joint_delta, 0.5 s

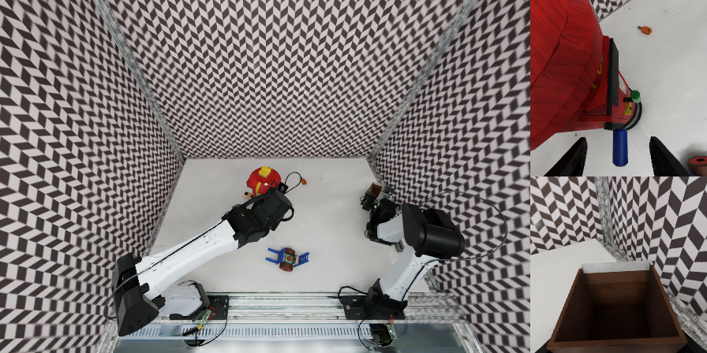R joints -16 112 32 65 11 3, 423 -461 62, 85 -45 -26, -47 -88 0, 76. L joints -55 81 71 -41 -29 -9, 284 54 217, 70 -17 -69, -46 -85 -26, 57. Camera -44 66 797, 63 1 -78, 0 -100 -1

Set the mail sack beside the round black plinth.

R503413511400500500459 L500500500500500500501
